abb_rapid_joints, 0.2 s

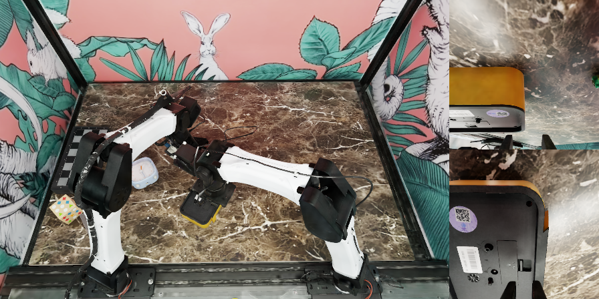R joints 58 119 98 -66 1 88, 213 44 74, 2 3 -100, -49 -87 -4, 13. L joints -24 117 90 -64 28 -85, 311 74 76, -23 -42 -88, 87 -49 1, 24. Camera -83 20 836, 52 -1 -85, -1 -100 0
T_ROB_R: MoveAbsJ [58.1,119.1,97.6,-66.3,0.7,88.1], vmax, fine, tool0;
T_ROB_R: g_MoveTo 13.1;
T_ROB_L: MoveAbsJ [-24.4,117.2,89.5,-63.9,28.1,-85.2], vmax, fine, tool0;
T_ROB_L: g_MoveTo 24.2;

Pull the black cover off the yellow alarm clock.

T_ROB_R: MoveAbsJ [58.6,119.8,96.9,-64.5,0.4,88.1], vmax, fine, tool0;
T_ROB_R: g_MoveTo 12.6;
T_ROB_L: MoveAbsJ [-25.4,117.5,86.3,-60.5,27.6,-85.3], vmax, fine, tool0;
